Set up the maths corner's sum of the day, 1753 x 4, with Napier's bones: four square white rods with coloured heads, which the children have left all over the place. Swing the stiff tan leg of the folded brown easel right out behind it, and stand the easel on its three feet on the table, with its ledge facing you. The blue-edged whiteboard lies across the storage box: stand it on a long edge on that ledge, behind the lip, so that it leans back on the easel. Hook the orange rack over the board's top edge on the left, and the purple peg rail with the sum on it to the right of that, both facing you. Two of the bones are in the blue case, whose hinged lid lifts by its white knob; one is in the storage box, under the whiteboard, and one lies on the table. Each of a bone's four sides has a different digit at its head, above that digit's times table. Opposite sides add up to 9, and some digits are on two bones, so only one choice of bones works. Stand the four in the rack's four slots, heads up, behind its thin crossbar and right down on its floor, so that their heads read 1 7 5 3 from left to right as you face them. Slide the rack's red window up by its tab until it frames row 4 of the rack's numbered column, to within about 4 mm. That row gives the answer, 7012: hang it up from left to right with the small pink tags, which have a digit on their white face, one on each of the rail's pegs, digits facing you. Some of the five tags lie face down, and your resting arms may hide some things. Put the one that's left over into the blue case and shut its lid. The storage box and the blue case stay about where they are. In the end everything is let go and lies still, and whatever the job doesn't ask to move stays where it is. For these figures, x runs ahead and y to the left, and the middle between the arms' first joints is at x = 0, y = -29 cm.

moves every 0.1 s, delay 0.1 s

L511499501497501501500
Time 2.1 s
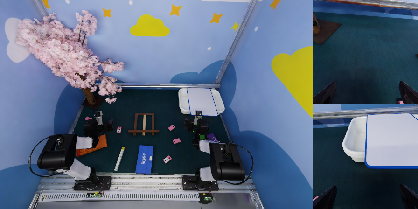C551 R566701381501541591600506496096 L412707383511545589599491493096

L522499502494503501500
L542494499488506504500
L554487498484507506500
L559485489478507511486
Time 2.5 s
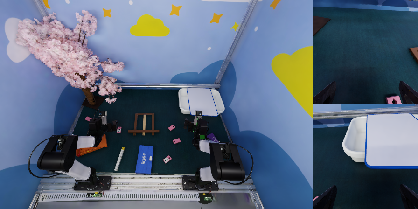C551 R566701381501541591600506496096 L422707383516552584599492486096

L556492479471505515486
L542503471464501518481
L531509467461499521487
L519518471458495520481
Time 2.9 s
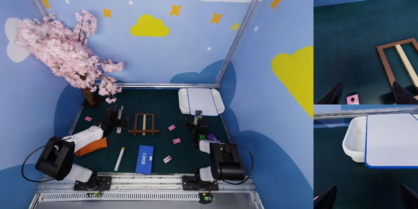C551 R566701381501541591600506496096 L446698382519568570597500474074

L513524472455493519487
L510527477455489515483
L511525480456486511489
L512523481460483506494
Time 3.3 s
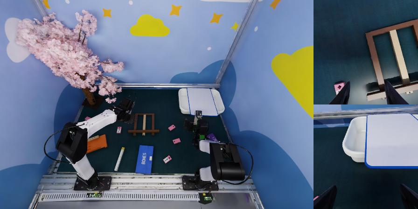C551 R566701381501541591600506496096 L457701382505591541597505477051

L514522479462481502500
L511517476469482500500
L510512477474484499500
L504507476481489500500
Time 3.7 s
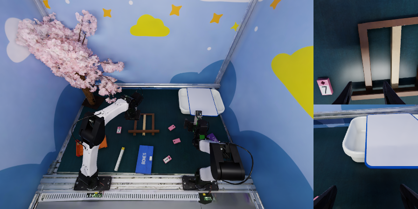C551 R566701381501541591600506496096 L463707384501599514600500492048

L500503480487493501500
L498502482491496502500
L498501487493498502500
L499501489494499501500
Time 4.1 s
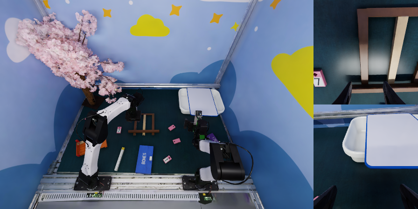C551 R566701381501541591600506496096 L464708381501600505600499499048

L498501491495499501500
L498501493496499501500
L499502495497499501500
L500501497
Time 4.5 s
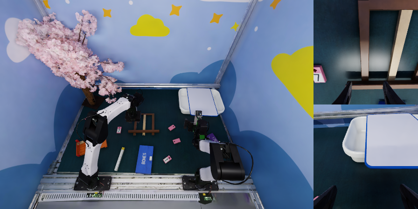C551 R566701381501541591600506496096 L464708379500600501600500500048

hold
hold
hold
hold
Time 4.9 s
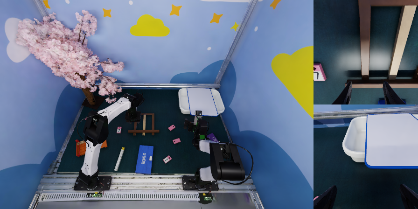C551 R566701381501541591600506496096 L464708378500600500600500500048

L499511501
L498522501
L497533501500501501500
L497538501
L498532503
L499525504
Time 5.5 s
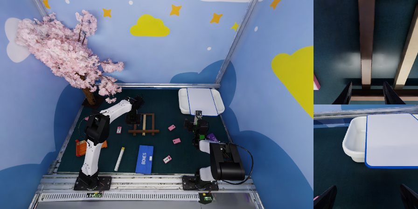C551 R566701381501541591600506496096 L463717377499600498600501500048

L499514505
L499508505
L498506502
L497506501
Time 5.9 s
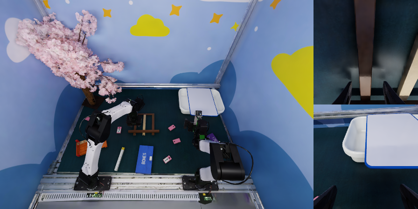C551 R566701381501541591600506496096 L463720378499600499600501500048

L497506500
L496506499
L497505499
L498503500
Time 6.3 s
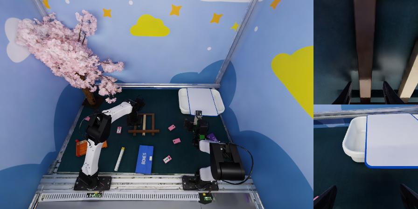C551 R566701381501541591600506496096 L463721378499600499600501500048

hold
hold
hold
hold
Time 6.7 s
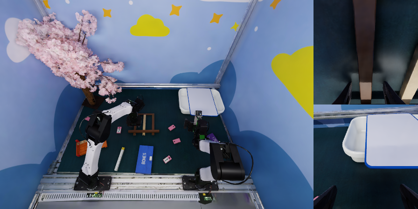C551 R566701381501541591600506496096 L463721378499600500600501499048

hold
L499500499500499500460
L499500499500499500460
L500500499500500500472
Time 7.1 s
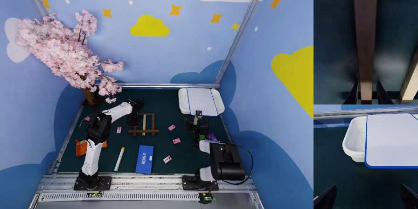C551 R566701381501541591600506496096 L463722378499600500600501499023

L501499499500500499482
L501499500500500499482
L500499500499499499482
L501493499
L501486499
L501476499
L501466499
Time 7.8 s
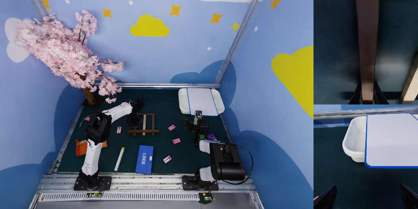C551 R566701381501541591600506496096 L463721378498600500600502499018

L501462501
L503462504502500498490
L504468505504500497490
L504473505504500497490
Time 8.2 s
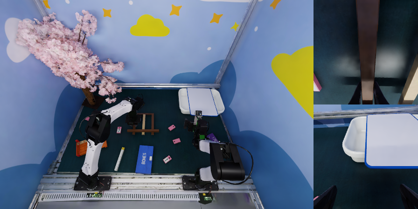C551 R566701381501541591600506496096 L462717376496600496600504499018

L504476505504500497490
L505476507505500497490
L506476508505500496490
L506476509506500496490
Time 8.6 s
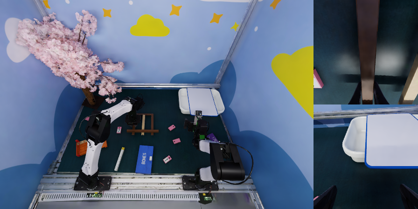C551 R566701381501541591600506496096 L461716376495600495600505499018

L506478508505500496490
L504482505504500497490
L503486503503500497490
L502491501
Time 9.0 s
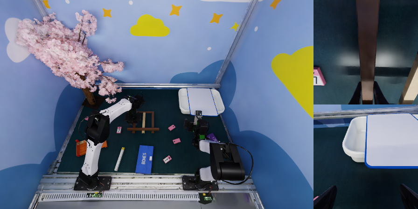C551 R566701381501541591600506496096 L462712378497600499600503499018

L502497500
L501501500
L501502500
L501502501
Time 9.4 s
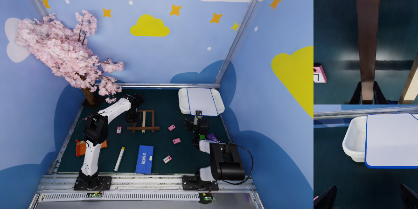C551 R566701381501541591600506496096 L463710378498600500600502499018

L500502501
L500502501
L500502501
L500502501
L500502501
L499503501
L499503500
L500503500
L500503500
L500503500
R498499500497501504500 L498492499501500500490
R495497499494501507500 L495481499
R490491497488503515500 L481468496508500499490
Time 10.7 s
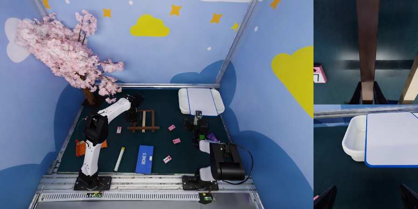C551 R566702380501543590600507496096 L463710378499600500600501500018

R484480497484504520500 L468455494514500497490
R474475493479504526488 L459452490524501494490
R467481486473504529487 L460453492531502492490
R460490478467502530484 L471464497537505491490
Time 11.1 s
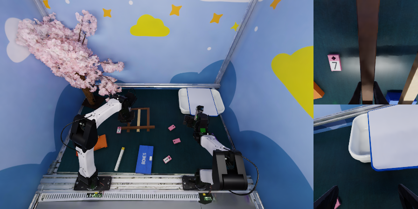C551 R562693382495552585597524491087 L452699373503599510600497501018

R455494473464501530491 L482472504539508490490
R451494470463499530488 L494477512541511489490
R448495469461499529492 L501474518543512489490
R446496468460498527488 L511468522545514488490
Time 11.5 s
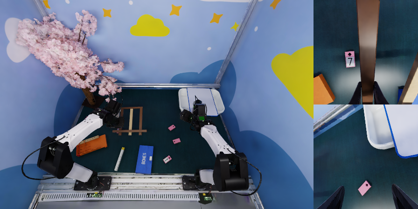C551 R549686379477569568587546482069 L443694366513591539599490493018

R444493468459497526492 L519462524546516488490
R444491468460496525489 L525456525547518489490
R445489467459496525493 L529451525547520489490
R446488466459496524491 L534446523547521491490
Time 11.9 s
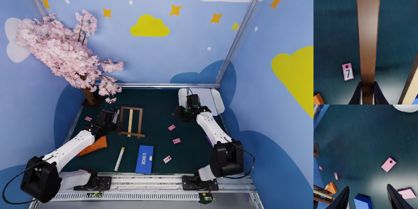C551 R532682375456580541575558468055 L444691365527574562596487474018

R446486466458496523494 L538442521548523491490
R446484467458496522500 L543438518548524492490
R447483467458496521500 L547436515548525493490
R451482468459497519500 L551435512548526495490
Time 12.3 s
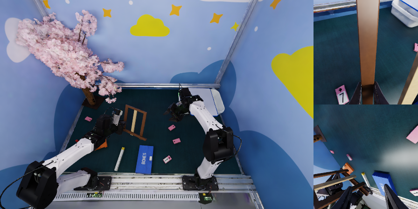C551 R516678370437577510564558450048 L452686368544551574587496451018

R455482470459497518500 L554438510548526496490
R464483474465498516500 L556447507546526497490
R471485477470499513500 L556452503545525498490
R483488480479500509500 L551456500542522497490
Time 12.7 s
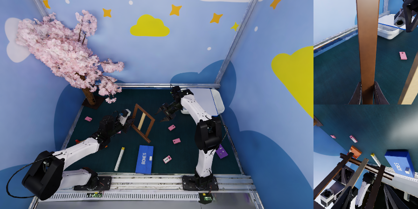C551 R503676366426565484557550435048 L467679370564529571570516431018

R489488486486500506500 L545457498540520496490
R494490490491500504500 L533456497534514494490
R496492492493500503500 L524455498529510492490
R496494493493500502500 L515453499524506491490
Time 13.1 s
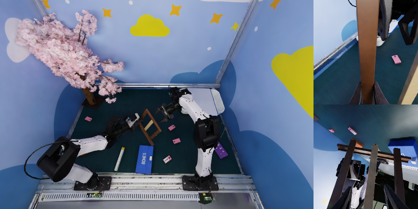C551 R500674364423560479555546430048 L479680369577517562554534423018

R497495493494500502500 L510456500519504490490
R497496494495500501500 L507461501515502491490
R498498495496499501500 L505466501513501491490
R499499498 L505468502512501492490
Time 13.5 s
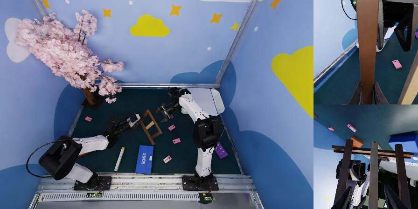C551 R499673363422558476554544428048 L481677369579511560552540424018

L504469502511500491490
L504471501510500492490
L503474501509500493490
L501479501507500494490
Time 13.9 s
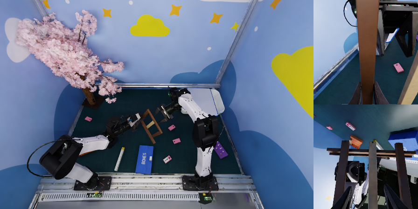C551 R499673362422557474554542427048 L482674369580506560552542426018

L499484502505499495490
L499489501504499496490
L499495501
hold
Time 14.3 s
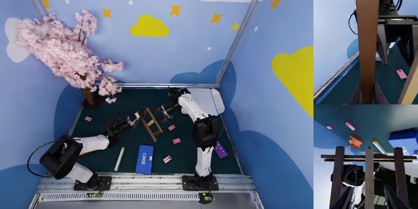C551 R499673362422557474554542427048 L483669369580500559554544428018

L499502500
L499503500
L499503500
L499503500
L499503500
L499503500
L499503500
L499503500
L499503500
R492505496 L499503500
R485510491500501499500 L499503499
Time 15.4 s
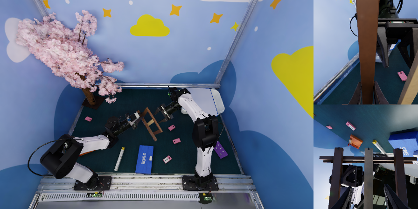C551 R499673362422557474554543428048 L483668369580498559554544428018

R479515489 L500503499
R477514488 L500503499
R481506494503502500500 L499503500
R486502497504503500500 L499502500
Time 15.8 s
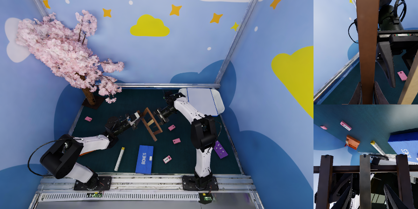C551 R492679359423557471556540427048 L483668369580498559554544428018

R493498499503503500500 L499502500
R497497500503503500500
R500496499502502500500
R501496497
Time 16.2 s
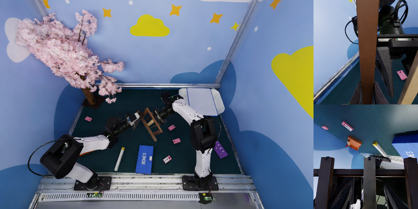C551 R490680359422556473555541427048 L483669369580499559554544428018

R502496497
R502496496
R501496497
R501497498
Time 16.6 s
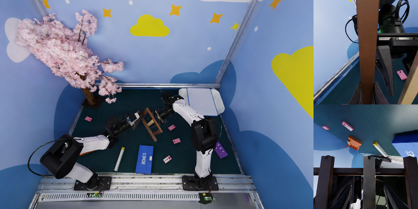C551 R490679359422556474554542427048 L483669369580499559554544428018

hold
R500502499
R500502499
hold
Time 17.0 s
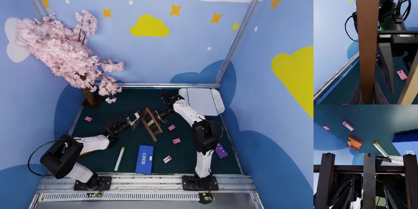C551 R490679358422557475554542427048 L483669369580499559554544428018

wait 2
R499502501
R498504501
R499504500
R499503500
R500502501
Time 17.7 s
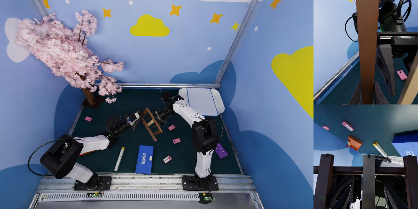C551 R490679358422557475554542427048 L483669369580499559554544428018

hold
hold
hold
R499501501500500500460
R499501501500500500460
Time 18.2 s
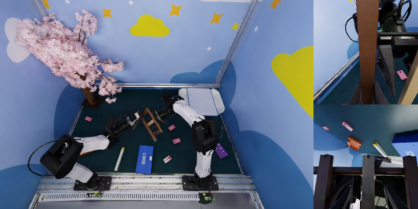C551 R490680358422557475554542427038 L483669369580499559554544428018

R499501501500500500472
R500501501500500500481
R500501501500500500481
R500501501500500499481
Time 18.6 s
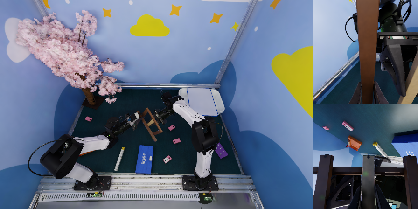C551 R490680358422557475554542427019 L483669369580499559554544428018

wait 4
R504501504503502496490
R508501507505504493490
R517499513511509486490
R526497519516513480490
R535491522520517474490 L501498500
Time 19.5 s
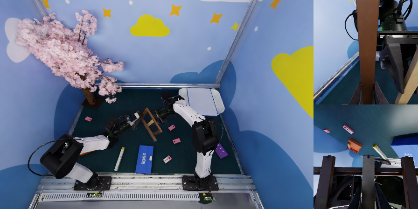C551 R491680360424562479554542427019 L482669369580499560554544428018

R540488523523519471490
R539486521522518471490
R537484519521517473490
R530486514516514479490
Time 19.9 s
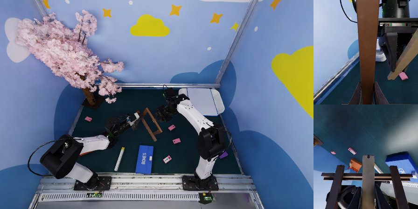C551 R500677365442581503554542427019 L482669369580498560554544429018

R524489510512511484490
R517492507508507490490
R513494505506505493490
R510495503504504495490
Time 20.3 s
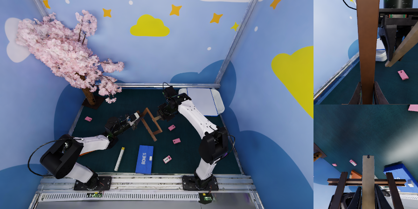C551 R505675367453587515554542427019 L482669369580499560555544429018

R509495502504504496490
R508495502504503497490 L501498500
R508494501503503497490 L501497500
R507495501503503497490 L501498500
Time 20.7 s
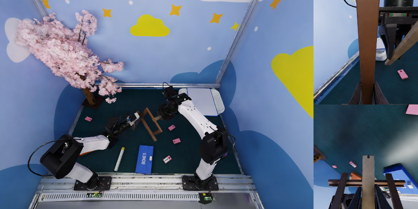C551 R505675367455588517554542427019 L482669369580499560555543428018

R506497502503502498490
R505499503502502498490
R504501503 L499503500
R502502502 L499503500
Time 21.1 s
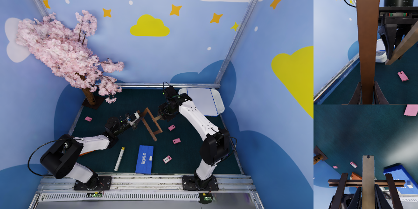C551 R506673367456588519554542427019 L483668369580497559554544429018

R502502502 L499504500
R502502502 L499504500
R502502502 L499503500
R502502502 L499503500
R502502502 L499503500
R502502502 L499503500
R502502502 L499503500
R502501502 L499503500
R502501502 L499503500
R502501502 L499502500
R502501502 L500502500
R502501502 L500502500
R502500502 L500502500
R501500502
R501500501
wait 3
R501500501500500499514
R501500501500500499511
